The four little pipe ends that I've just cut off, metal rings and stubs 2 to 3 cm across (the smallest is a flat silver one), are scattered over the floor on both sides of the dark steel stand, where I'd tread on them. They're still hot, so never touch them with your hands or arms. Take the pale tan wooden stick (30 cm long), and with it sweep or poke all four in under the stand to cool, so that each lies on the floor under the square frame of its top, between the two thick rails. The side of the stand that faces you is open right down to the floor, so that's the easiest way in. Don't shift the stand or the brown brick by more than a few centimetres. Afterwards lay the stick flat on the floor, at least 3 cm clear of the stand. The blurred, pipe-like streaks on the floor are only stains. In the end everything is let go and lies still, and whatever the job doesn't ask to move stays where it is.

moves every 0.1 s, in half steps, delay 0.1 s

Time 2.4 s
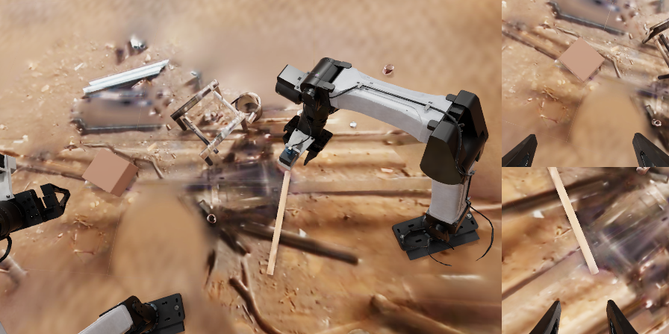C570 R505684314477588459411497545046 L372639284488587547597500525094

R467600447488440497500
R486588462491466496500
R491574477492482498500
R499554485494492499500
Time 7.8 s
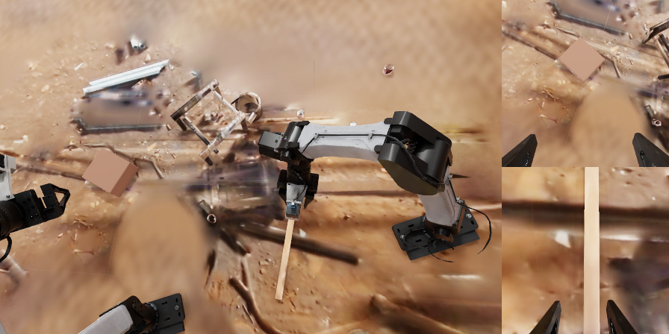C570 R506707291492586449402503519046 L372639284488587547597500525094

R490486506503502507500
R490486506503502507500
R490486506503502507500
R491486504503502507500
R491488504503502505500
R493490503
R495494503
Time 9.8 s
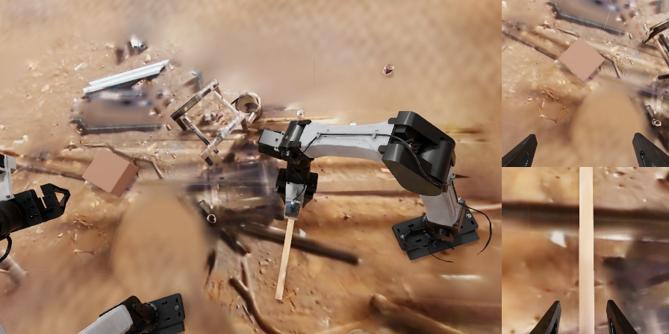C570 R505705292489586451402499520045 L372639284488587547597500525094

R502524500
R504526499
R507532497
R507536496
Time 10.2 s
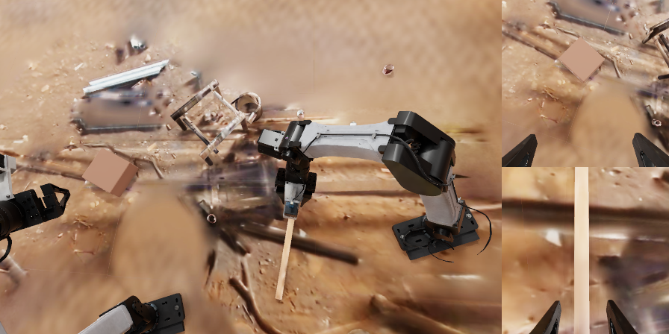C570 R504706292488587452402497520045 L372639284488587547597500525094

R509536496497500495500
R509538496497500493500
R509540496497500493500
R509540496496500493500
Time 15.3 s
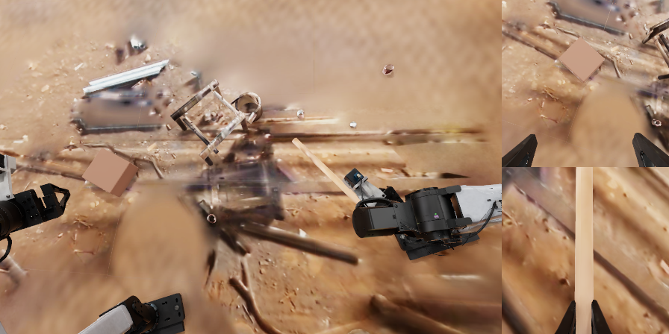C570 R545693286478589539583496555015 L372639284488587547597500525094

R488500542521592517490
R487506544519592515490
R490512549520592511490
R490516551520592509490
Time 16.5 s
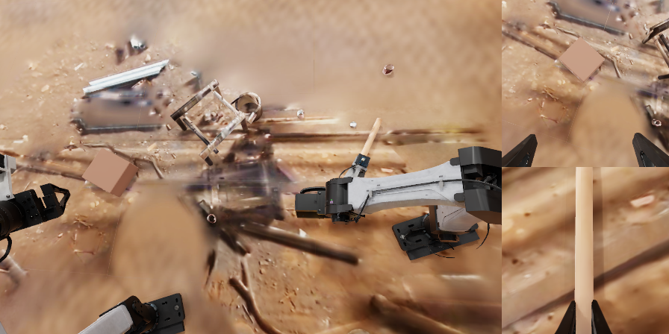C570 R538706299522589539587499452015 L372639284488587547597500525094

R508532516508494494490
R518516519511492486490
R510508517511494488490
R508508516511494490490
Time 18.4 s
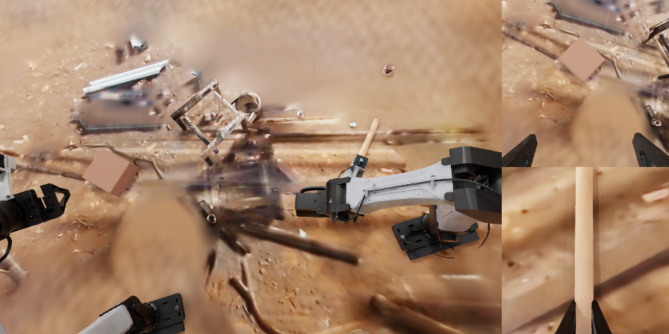C570 R538709300522589540588500453015 L372639284488587547597500525094

R507502512508498492490
R506500510507498496490
R504498507
R503498505
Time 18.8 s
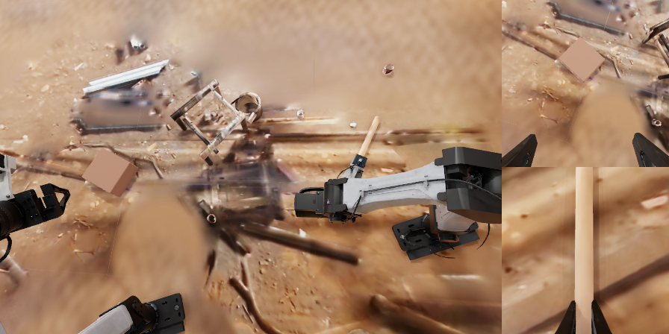C570 R539710301524587543589499454015 L372639284488587547597500525094

R503498503
R503498503
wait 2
R494502501490498506490
R486506499478496515490
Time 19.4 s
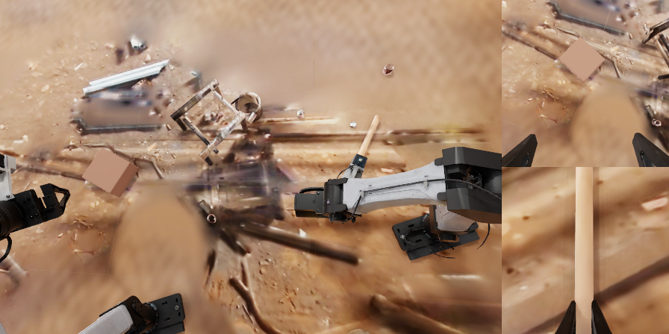C570 R539710301524587543589499454015 L372639284488587547597500525094

R475504500480496516490
R466498498484494515490
R451500499487494511490
R439502504488496509490
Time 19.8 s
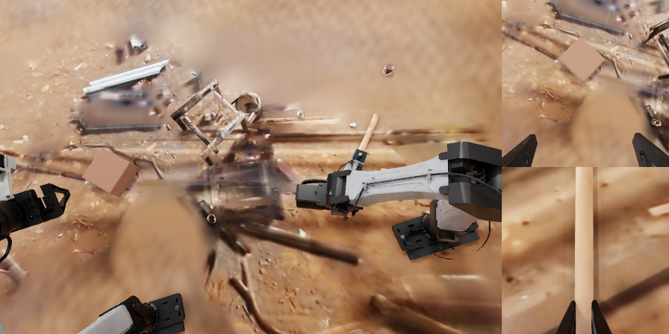C570 R538710304522589540589498455015 L372639284488587547597500525094

R434504509488496507490
R442506511488494505490
R455504506490484506490
R466500504494476509490
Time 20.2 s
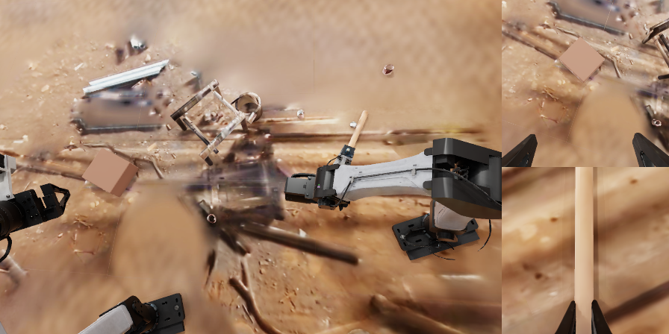C570 R531710307520590539591498458015 L372639284488587547597500525094

R470496505496466507490
R475494511499458506490
R473490510498452508490
R467486509498448510490
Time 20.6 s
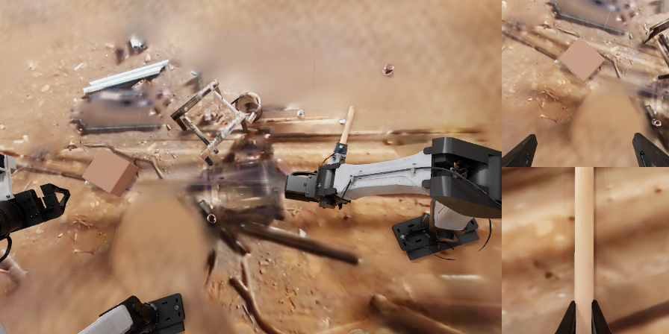C570 R531711308516590541596496473015 L372639284488587547597500525094

R463488501495444513490
R460490495491444512490
R463490493491446512490
R460490495493446513490
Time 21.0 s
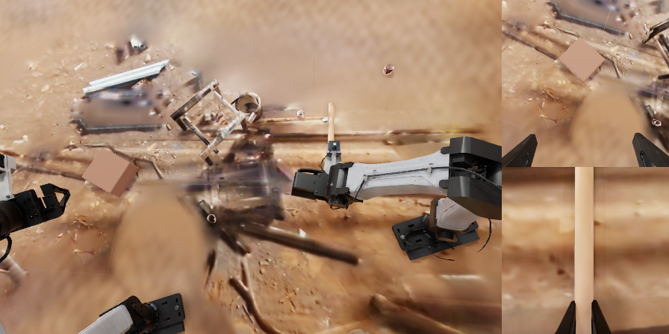C570 R529711309505591542600496497015 L372639284488587547597500525094

R465492494493450513490
R466490494493454513490
R465490492493458513490
R463488491493460513490
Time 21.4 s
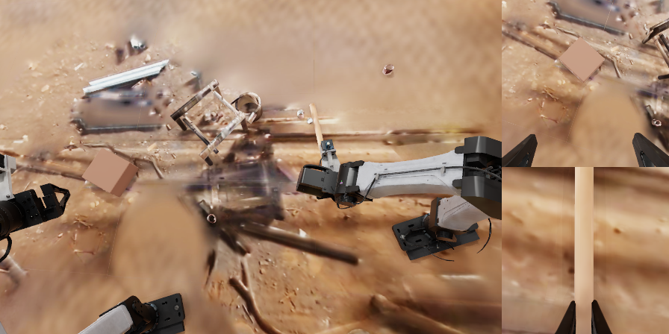C570 R529711309497591541598495517015 L372639284488587547597500525094

R462490489495456513490
R461488491495452513490
R460488488495448513490
R456486487495444513490
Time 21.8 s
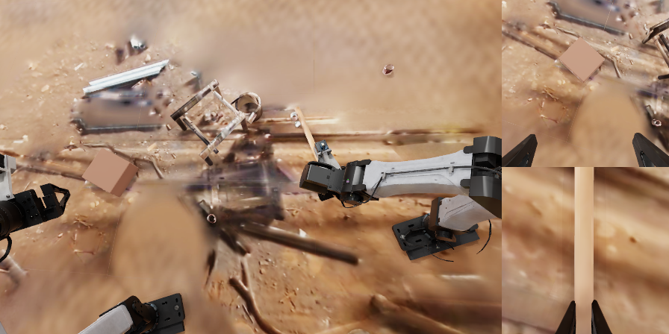C570 R528711310490591539593495536015 L372639284488587547597500525094

R452484485494444515490
R450484484494442515490
R447484481494444515490
R446484477495444513490
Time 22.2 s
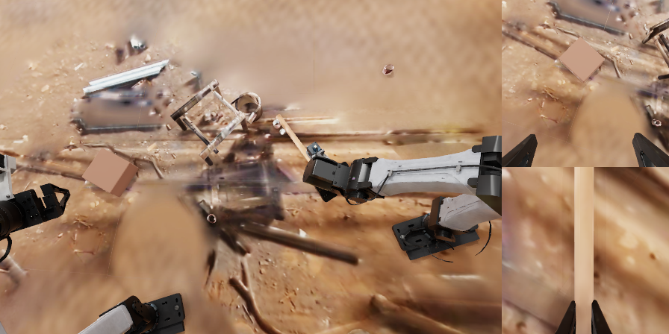C570 R525711309480592534581496559015 L372639284488587547597500525094

R430482465495444513490
R416482456495446513490
R410480446492450515490
R408482439492454515490
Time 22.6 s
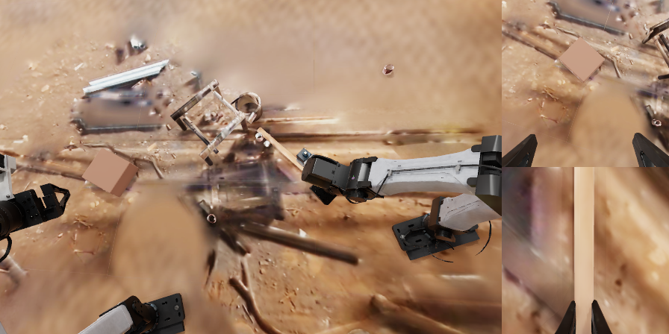C570 R520711305475593528567496574015 L372639284488587547597500525094

R420484438493464513490
R430484438493472511490
R444486448491480510490
R457488457492486508490
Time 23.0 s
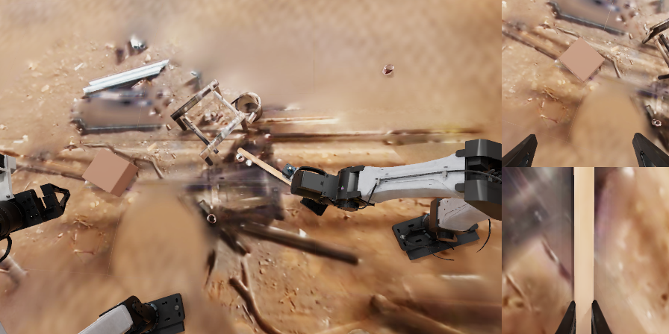C570 R513711297471593523556497583015 L372639284488587547597500525094

R482482490495490513490
R500478516498492518490
R507474516498488518490
R506466510500484518490
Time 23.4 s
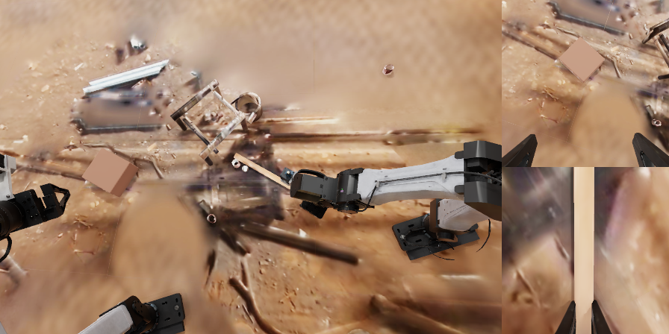C570 R516711299471593523554496584015 L372639284488587547597500525094

R513456499498466516490
R530450497497452512490
R532432512497436514490
R520418521496422518490
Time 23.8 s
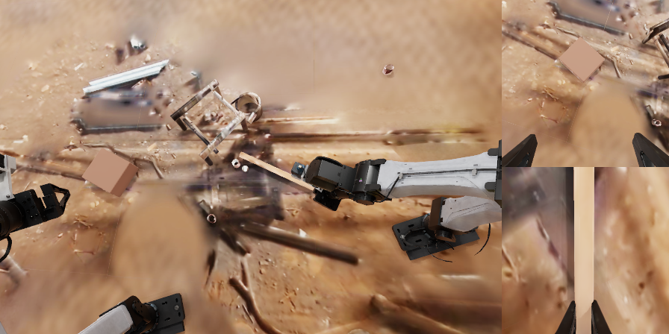C570 R524706302467592519542496591015 L372639284488587547597500525094

R505434530494416517490
R494448534490412516490
R482456541492410517490
R479464544492410517490
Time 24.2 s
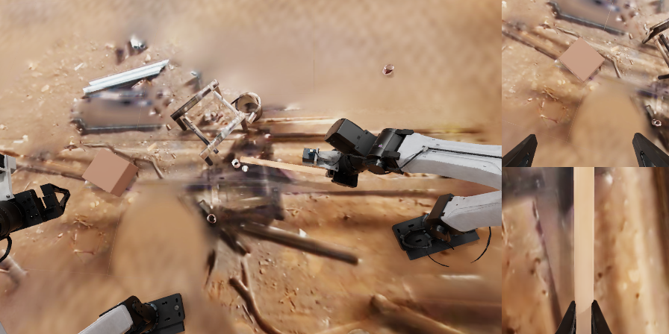C570 R529700313463593505512500599015 L372639284488587547597500525094

R474470547492410519490
R473472553493412521490
R468480558493414521490
R467488560491416520490
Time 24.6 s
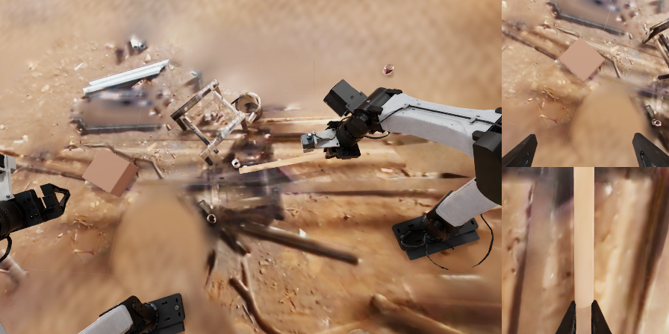C570 R528700330465593487472503596015 L372639284488587547597500525094

R463496561491422520490
R463504561489428520490
R464506549489442520490
R466506541489454520490
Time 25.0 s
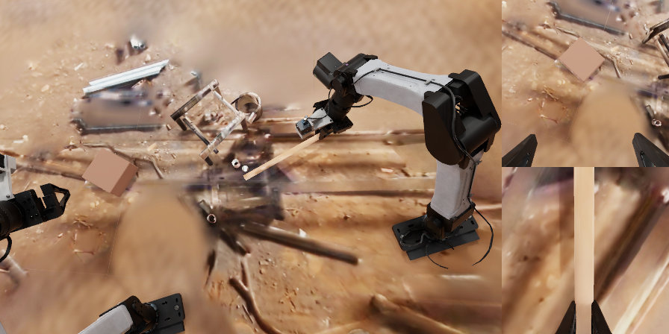C570 R525704344469592476446503584015 L372639284488587547597500525094

R472506522490470516490
R475506517493482513490
R479522511501492506490
R482538514507498504490
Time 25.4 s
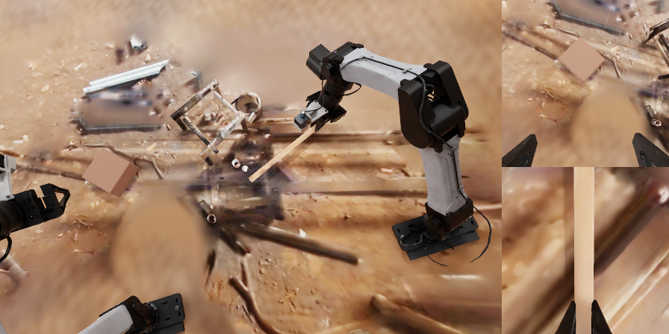C570 R524708350471592473436502577015 L372639284488587547597500525094

R479522503503500505490
R476504488496502507490
R475492484494502509490
R475490484493502511490
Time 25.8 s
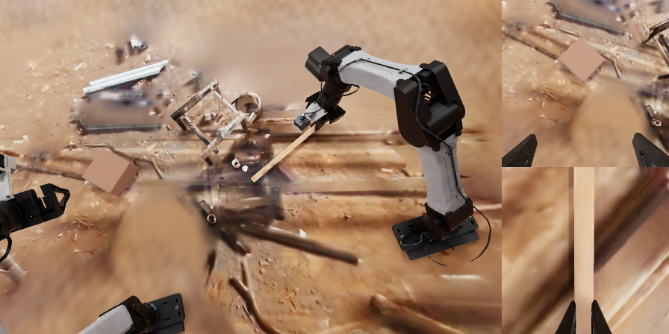C570 R524711351472593476436501577015 L372639284488587547597500525094

R477492484493502511490
R478490487493502511490
R478490487493502511490
R478488489493502511490
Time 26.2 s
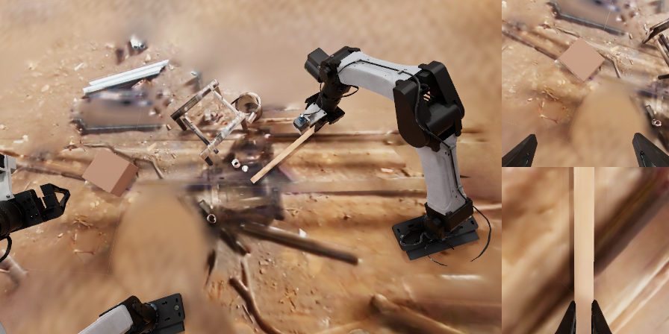C570 R524711351472593476436501577015 L372639284488587547597500525094

R478488489493502511490
R478488489493502511490
R478488489493502511490
R478488489493502511490
R478488489493502511490
R482490490494500509490
R487492495496500507490
R490492498
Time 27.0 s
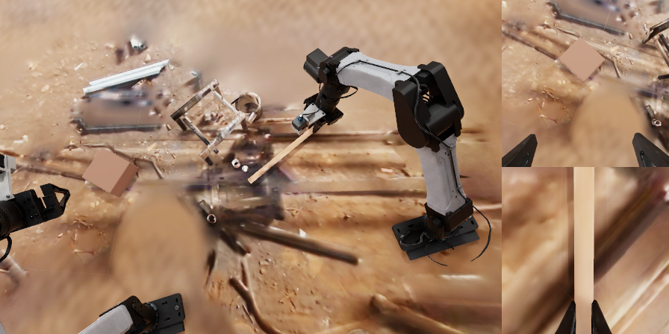C570 R522710349470592474436501577015 L372639284488587547597500525094

R492494498
R492494498
R494494499
R494494499
R494494499
R494494499
R494494499
R494494499
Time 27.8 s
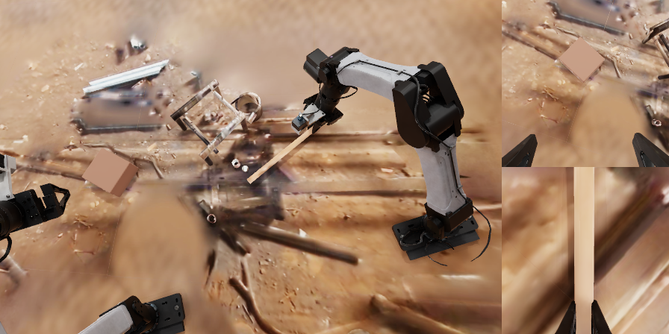C570 R522710349469591473436501577015 L372639284488587547597500525094

R496496501
R498496501
R498496501
R498496501
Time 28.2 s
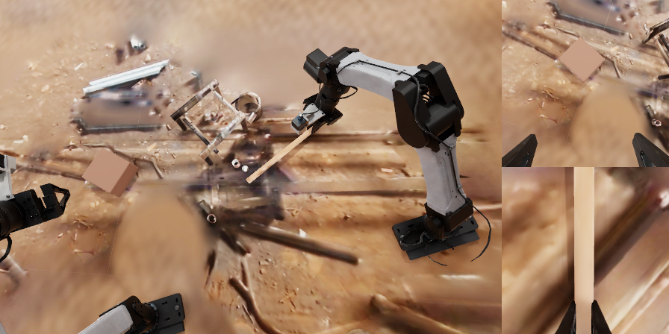C570 R521710349468591473436501577015 L372639284488587547597500525094

R500496502
R495492513514502491490
R491488522526504484490
R491486522526504484490
R492482525524504487490
R501486521513504489490
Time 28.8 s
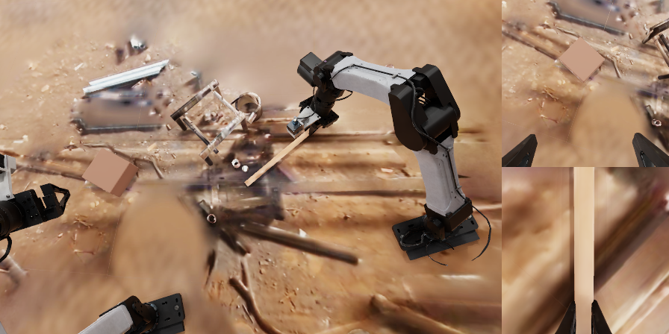C570 R518711348473593476436501577015 L372639284488587547597500525094

R508492516510502486490
R505500512502502482490
R503510503496500481490
R496514509496502483490
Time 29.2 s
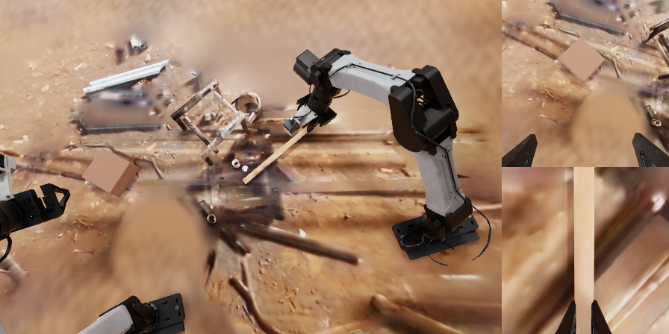C570 R517708350475595480437500578015 L372639284488587547597500525094

R495520513497506485490
R495512519506516493490
R496504524516524500490
R502504517515530499490
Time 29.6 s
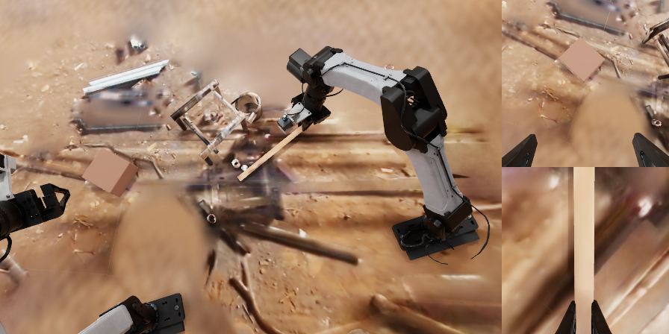C570 R515710351476595479440503580015 L372639284488587547597500525094

R507496516515534497490
R497490538517532498490
R491494553515530495490
R500496553507526489490
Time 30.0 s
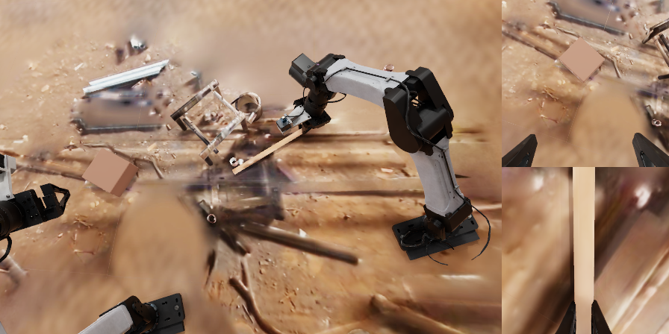C570 R514711351474595483452502588015 L372639284488587547597500525094

R511498550498526483490
R504506552499530487490
R500516553502536490490
R496510536509544496490
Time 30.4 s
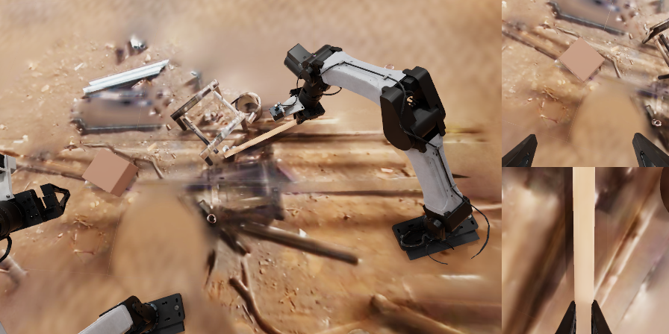C570 R511709358472595488465501594015 L372639284488587547597500525094

R489502522514550501490
R494502501514554501490
R498488489515556499490
R497480487516560500490
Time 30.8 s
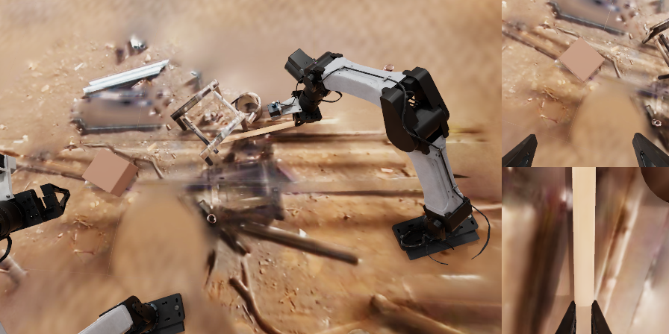C570 R510711354470595493484502599015 L372639284488587547597500525094

R498482483515562499490
R495484478515564499490
R491484475513566499490
R488486471513564499490
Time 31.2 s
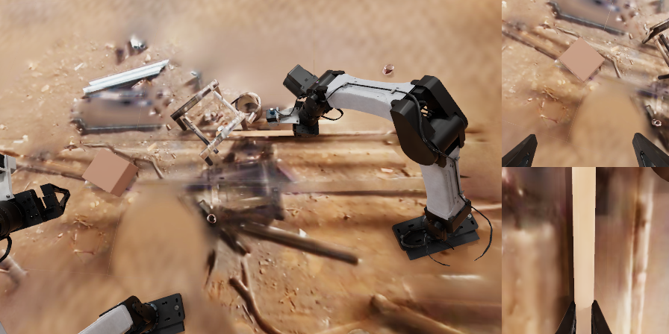C570 R508710343471596501512502599015 L372639284488587547597500525094

R487486468513562499490
R489488475513552499490
R492488482511544498490
R495490495511532498490
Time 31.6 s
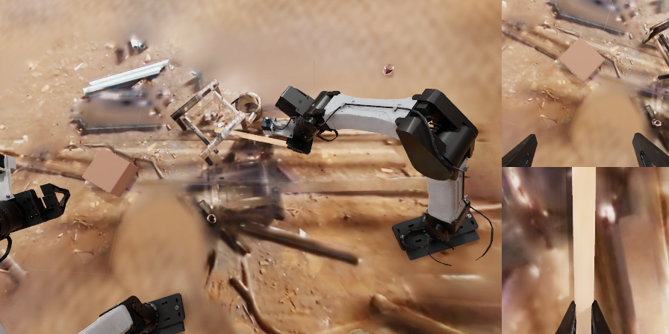C570 R505710335472596506530502595015 L372639284488587547597500525094

R500490502511522496490
R505490512513514497490
R508490516513508497490
R518486502513494499490
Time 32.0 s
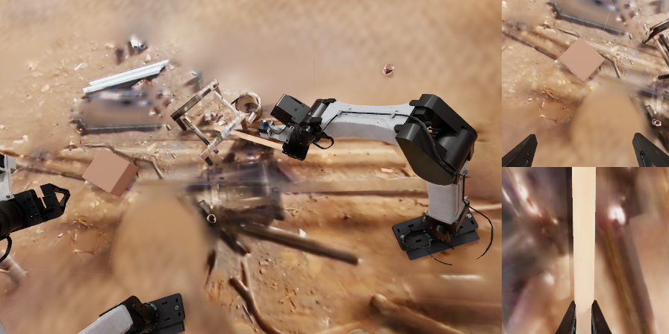C570 R503710333473596508536502593015 L372639284488587547597500525094

R525484489513484499490
R560482463502474492490
R588480443491468488490
R600474450490470489490
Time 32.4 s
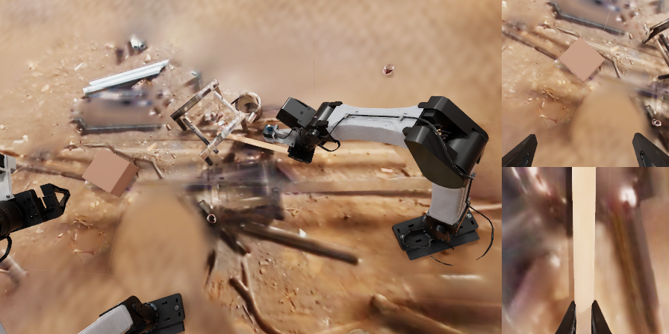C570 R511709326475597503525504597015 L372639284488587547597500525094

R604470461496474493490
R599472480501484496490
R586470492506492501490
R582472503509500506490
